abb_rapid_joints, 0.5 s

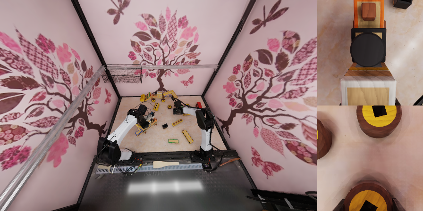R joints 21 120 79 -21 11 20, 463 -159 17, 49 -1 -87, -3 -100 0, 51. L joints -23 77 65 -63 9 28, 243 172 147, 17 -23 -96, -79 -61 1, 31. Camera -140 80 871, 64 -3 -77, -4 -100 0
T_ROB_R: MoveAbsJ [21.3,120.0,78.6,-21.0,11.2,20.1], vmax, fine, tool0;
T_ROB_R: g_MoveTo 50.8;
T_ROB_L: MoveAbsJ [-22.8,76.7,65.0,-63.1,8.7,27.9], vmax, fine, tool0;
T_ROB_L: g_MoveTo 31.1;

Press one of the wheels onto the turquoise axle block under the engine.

T_ROB_R: MoveAbsJ [21.7,116.8,82.1,-28.0,11.4,20.5], vmax, fine, tool0;
T_ROB_R: g_MoveTo 10.2;
T_ROB_L: MoveAbsJ [-22.8,77.2,65.4,-63.6,8.5,28.0], vmax, fine, tool0;
T_ROB_L: g_MoveTo 0.0;
